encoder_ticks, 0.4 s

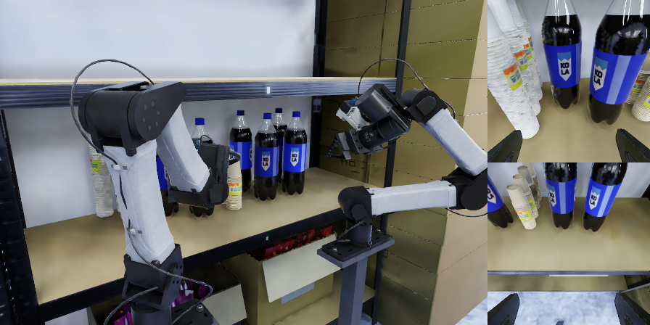R joints 52 8 52 -91 42 35, 107 -318 228, 84 -2 -54, -1 -100 2, 92. L joints -56 80 24 40 -48 -10, 293 59 159, 98 -11 -19, -12 -99 -4, 92. Camera -472 413 437, 79 -55 -26, -57 -82 0
2645,2142,2639,1015,2531,2444,92,1411,2964,2319,2503,1498,1930,92

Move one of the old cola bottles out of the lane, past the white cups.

2645,2142,2639,1015,2531,2444,92,1336,3312,2495,2849,1375,2061,92
